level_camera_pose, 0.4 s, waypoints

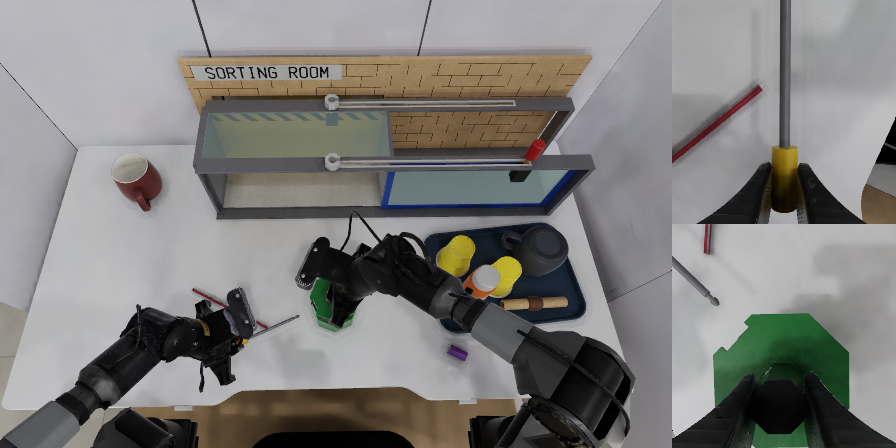R 5 738 234, -32 94 11, 35 1 94, 24. L -178 793 154, 27 95 13, 42 0 -91, 13. Camera 868, 1 89 45, 100 -1 0
R501684308468594511535501594024 L456698289527595513542500409013

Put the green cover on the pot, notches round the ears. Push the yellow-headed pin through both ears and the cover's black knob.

R501687309468594511536501593013 L456698289527595513542501409000
